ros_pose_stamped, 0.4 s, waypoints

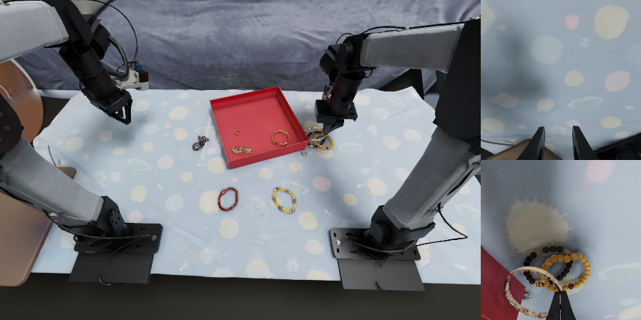R 314 -239 50, -9 -2 -100, -9 -100 3, 3. L 291 338 120, -3 0 -100, -57 -82 1, 29. Camera -80 9 548, 50 1 -87, 2 -100 0
right_pose: {position: {x: 0.3135, y: -0.2388, z: 0.0500}, orientation: {x: 0.998, y: -0.046, z: -0.044, w: 0.013}}
right_gripper: {position: 0.0028}
left_pose: {position: {x: 0.2905, y: 0.3379, z: 0.1199}, orientation: {x: 0.955, y: -0.296, z: -0.013, w: 0.003}}
left_gripper: {position: 0.0294}

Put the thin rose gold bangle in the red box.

right_pose: {position: {x: 0.3226, y: -0.2364, z: 0.1004}, orientation: {x: 0.999, y: -0.047, z: -0.008, w: 0.004}}
right_gripper: {position: 0.0000}
left_pose: {position: {x: 0.2906, y: 0.3379, z: 0.1200}, orientation: {x: 0.955, y: -0.296, z: -0.013, w: 0.004}}
left_gripper: {position: 0.0299}
